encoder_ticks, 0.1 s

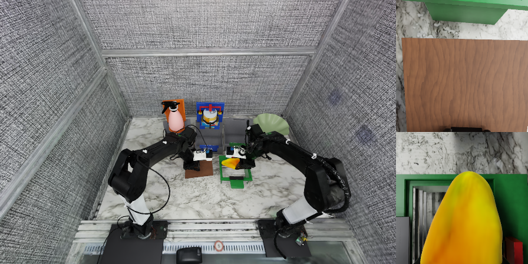R joints 18 89 64 -52 -27 -66, 273 -132 122, 5 49 -87, 100 -5 3, 49. L joints -31 99 71 -50 25 55, 266 67 101, -6 -44 -90, -100 -1 7, 24. Camera -156 56 856, 66 1 -75, -1 -100 -2
2258,3062,2779,1452,1741,1296,49,1698,3175,2853,1480,2328,2674,24

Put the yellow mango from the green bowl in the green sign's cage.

2256,3054,2772,1437,1725,1292,8,1698,3175,2853,1480,2328,2674,0
